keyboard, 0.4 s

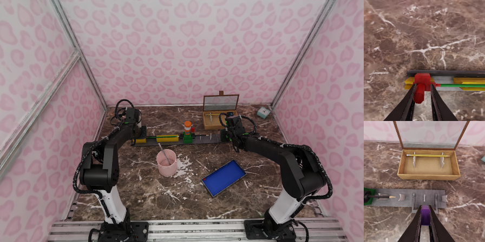R 234 783 559, -3 72 69, 100 0 5, 14. L -240 800 567, -3 86 51, 100 1 4, 29. Camera 883, -1 77 63, 100 1 0

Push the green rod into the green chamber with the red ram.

R> x14 L> d11 w1 x1
